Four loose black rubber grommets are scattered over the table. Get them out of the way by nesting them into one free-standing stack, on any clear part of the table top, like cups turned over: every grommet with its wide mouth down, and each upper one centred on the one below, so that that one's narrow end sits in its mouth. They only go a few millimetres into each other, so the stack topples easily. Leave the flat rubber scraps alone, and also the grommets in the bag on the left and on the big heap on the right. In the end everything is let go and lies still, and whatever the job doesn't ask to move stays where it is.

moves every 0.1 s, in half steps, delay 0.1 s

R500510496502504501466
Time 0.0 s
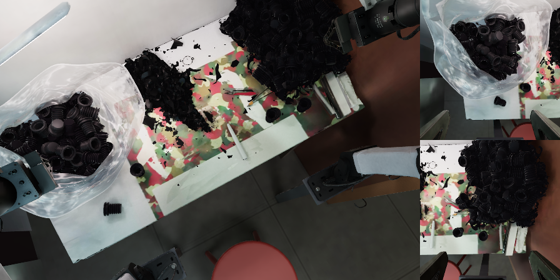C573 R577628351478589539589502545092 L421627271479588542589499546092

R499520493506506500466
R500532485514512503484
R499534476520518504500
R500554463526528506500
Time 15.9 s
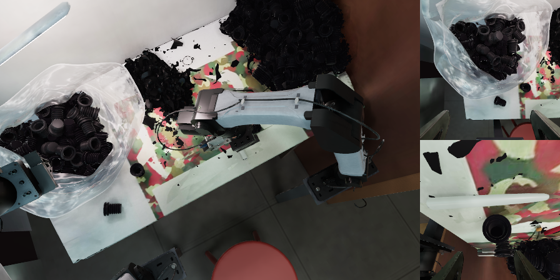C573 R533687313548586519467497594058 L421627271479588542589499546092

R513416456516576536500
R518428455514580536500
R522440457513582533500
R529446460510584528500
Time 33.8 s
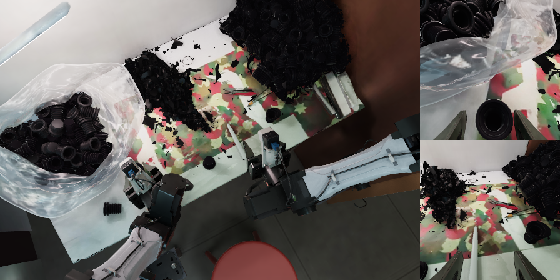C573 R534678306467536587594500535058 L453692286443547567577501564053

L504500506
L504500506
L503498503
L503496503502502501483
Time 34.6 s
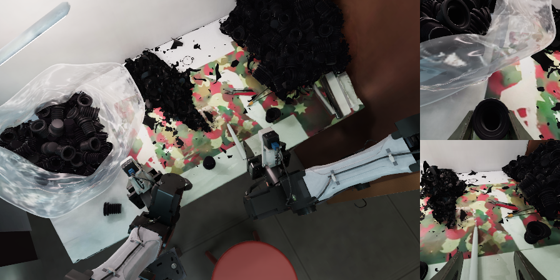C573 R534678306467536587594500535058 L454693287445549568578501563037

L501496503
L499496502502500501507
hold
hold
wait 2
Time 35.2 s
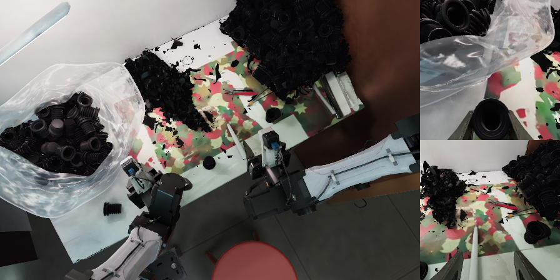C573 R534678306467536587594500535058 L454693287445549568578501563037

L500486500
L500476500
L508464497493502495500
L517456494489504489500
L533460492483508478500
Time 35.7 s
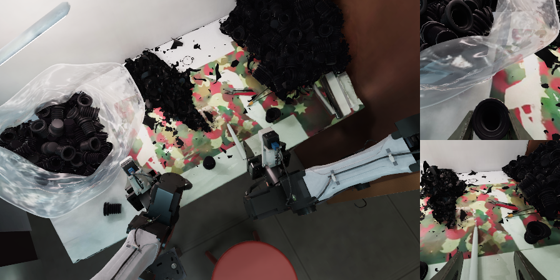C573 R534678306467536587594500535058 L453692285444551565578506562037

L544468492478510470500
L556484488465514462500
L566496486457516457500
L569504489450516452500
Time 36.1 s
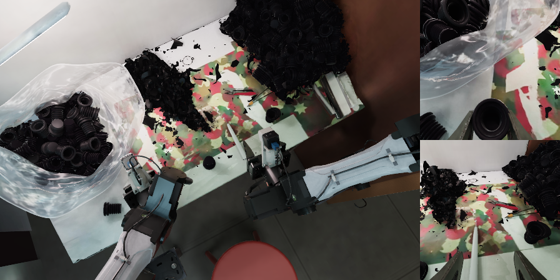C573 R534678306467536587594500535058 L456687280451570552582515555037

L570510492447516451500
L562516497441518453500
L558518500437520453500
L552516510436524455500
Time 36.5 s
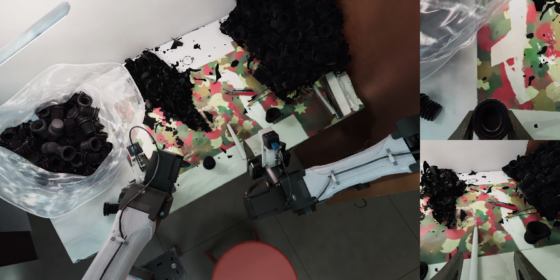C573 R534678306467536587594500535058 L464687278470591528588515546037

L548514519436524455500
L543512526442524455500
L537510530448522458500
L533512526457520463500
